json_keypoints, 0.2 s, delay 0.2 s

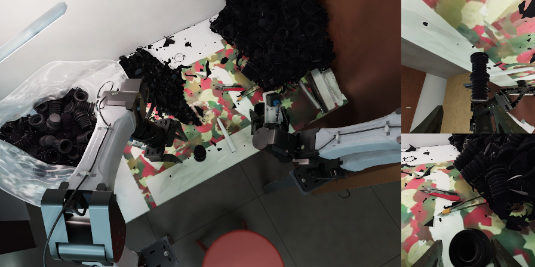R 241 -211 40, 86 -18 -47, -20 -98 0, 58. L 222 64 106, -44 -48 -76, 78 -62 -6, 61. Camera 51 91 798, 26 -13 -96, -45 -89 0
{"right": {"points": [137.9, -189.5, 96.9, 249.4, -172.8, 40.3, 233.6, -249.2, 40.4]}, "left": {"points": [274.5, 121.6, 197.0, 253.5, 39.2, 103.1, 190.1, 89.4, 108.1]}}

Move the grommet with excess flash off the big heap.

{"right": {"points": [137.9, -189.5, 96.9, 249.4, -173.0, 40.3, 233.6, -248.9, 40.3]}, "left": {"points": [244.5, 152.8, 229.0, 248.6, 100.0, 114.5, 184.6, 144.1, 118.3]}}
